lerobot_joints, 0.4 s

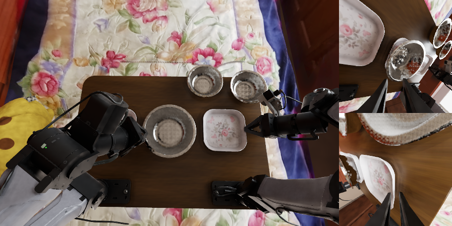R joints -35 96 49 -62 -30 -41, 202 -262 28, 5 59 -81, 2 -81 -59, 18. L joints -33 52 42 -55 12 -66, 160 91 118, 22 -38 -90, 46 -78 44, 33. Camera 86 1 609, 28 1 -96, 2 -100 -1
{"right_j1.pos": -35.3, "right_j2.pos": 96.4, "right_j3.pos": 49.0, "right_j4.pos": -62.1, "right_j5.pos": -29.9, "right_j6.pos": -40.6, "right_grip.pos": 20, "left_j1.pos": -33.1, "left_j2.pos": 52.4, "left_j3.pos": 42.4, "left_j4.pos": -55.5, "left_j5.pos": 11.9, "left_j6.pos": -65.8, "left_grip.pos": 36}

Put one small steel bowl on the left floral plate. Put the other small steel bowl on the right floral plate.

{"right_j1.pos": -37.3, "right_j2.pos": 102.5, "right_j3.pos": 70.0, "right_j4.pos": -76.0, "right_j5.pos": -27.9, "right_j6.pos": -37.4, "right_grip.pos": 28, "left_j1.pos": -28.0, "left_j2.pos": 83.6, "left_j3.pos": 59.8, "left_j4.pos": -45.4, "left_j5.pos": 20.6, "left_j6.pos": -46.7, "left_grip.pos": 37}
